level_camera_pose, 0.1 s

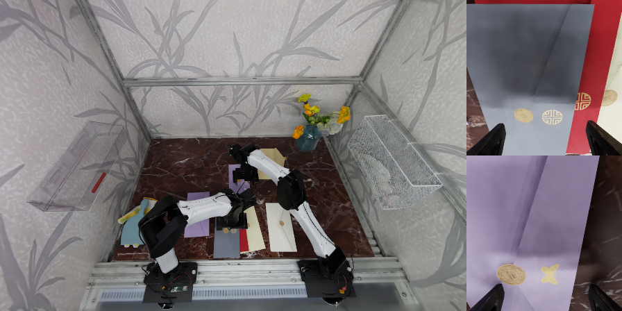R 58 872 524, -1 100 -2, 100 1 3, 84. L -9 846 287, 0 100 -1, 100 0 5, 82. Camera 886, 0 78 63, 100 0 0
R515718381499600498600501503084 L498712322500600499600500505082

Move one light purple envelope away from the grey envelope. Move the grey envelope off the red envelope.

R516725379503600493600497503080 L499716320501600498600499501083
